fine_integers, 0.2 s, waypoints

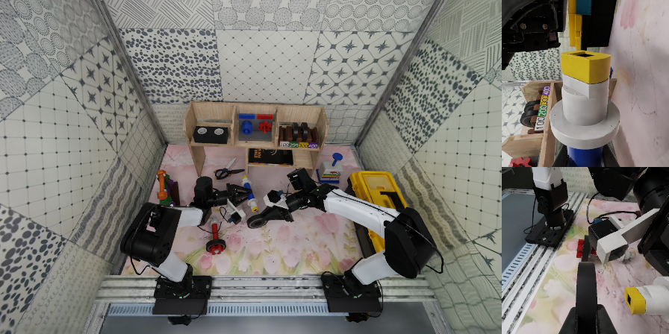R 200 11 188, -25 86 -44, 97 25 -6, 16. L 307 70 169, 25 -96 -12, -5 11 -99, 24. Camera -122 72 881, 62 -1 -78, 0 -100 1
19992,1110,18786,-13202,-16476,-7562,1589,30677,7025,16851,-3128,22217,-19679,2388

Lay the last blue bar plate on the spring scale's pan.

19791,1454,21749,-12164,-16550,-8551,0,30503,6991,16682,-2948,22194,-19765,0
